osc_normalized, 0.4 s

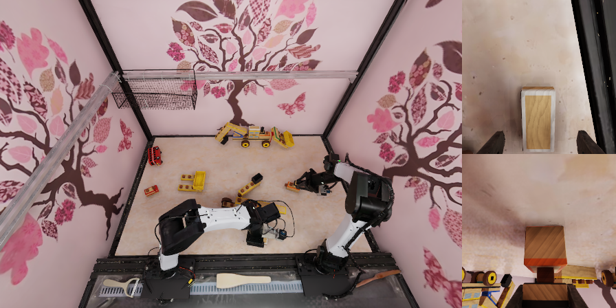R 350 -293 58, 23 59 -78, -93 36 0, 31. L 105 -64 41, -6 -25 -97, -97 26 0, 59. Camera -123 63 887, 63 -1 -77, -2 -100 0

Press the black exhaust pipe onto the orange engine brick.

[-0.021, -0.008, 0.000, -0.010, 0.028, -0.002, 0.62, 0.000, 0.000, 0.000, 0.000, 0.000, 0.000, -0.28]
